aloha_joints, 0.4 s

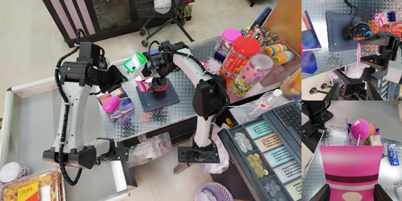R joints 24 110 102 -79 -50 -99, 286 41 214, -29 72 -64, 86 49 17, 57. L joints -4 68 91 -83 27 -36, 232 138 309, 42 -48 -77, 27 -74 61, 37. Camera -162 14 845, 50 1 -87, 1 -100 0
[-0.066, 1.187, 1.596, -1.440, 0.465, -0.631, 0.40, 0.424, 1.925, 1.781, -1.376, -0.880, -1.722, 0.61]

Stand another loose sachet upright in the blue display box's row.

[-0.131, 1.211, 1.513, -1.353, 0.477, -0.630, 0.40, 0.462, 1.922, 1.784, -1.250, -0.943, -1.693, 0.56]
